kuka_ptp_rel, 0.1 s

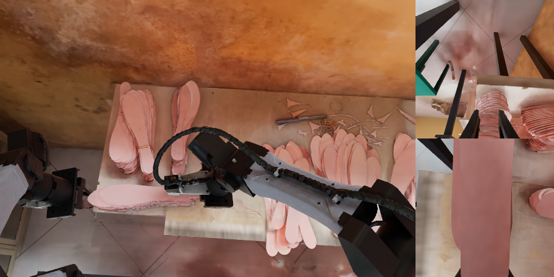R joints 52 117 80 -38 -15 -43, 231 57 30, -6 35 -93, 99 13 -2, 22. L joints 19 82 42 -54 19 -76, 199 321 42, 4 -33 -94, 99 11 0, 24. Camera 47 37 815, 38 2 -92, 5 -100 0

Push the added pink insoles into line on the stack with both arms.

R: PTP_REL {A1 0.11, A2 0.29, A3 0.49, A4 -0.28, A5 0.00, A6 0.13}
L: PTP_REL {A1 -0.08, A2 -0.16, A3 -0.06, A4 0.00, A5 0.01, A6 -0.17}
L: GRIP(24.3)
